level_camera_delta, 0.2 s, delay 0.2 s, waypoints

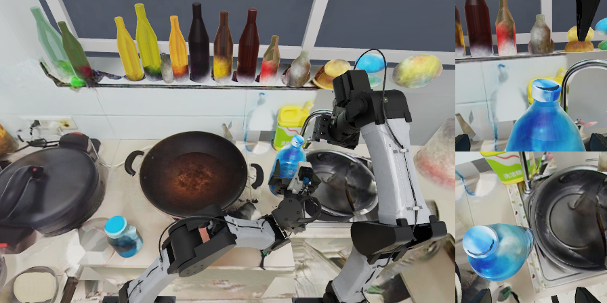R 305 474 481, 9 86 50, 97 4 -24, 63. L 219 555 445, 11 -21 97, 99 4 -10, 91. Camera 988, 3 75 66, 100 -3 0

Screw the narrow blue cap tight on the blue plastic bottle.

R500500500500499500501 L498501501500499500502
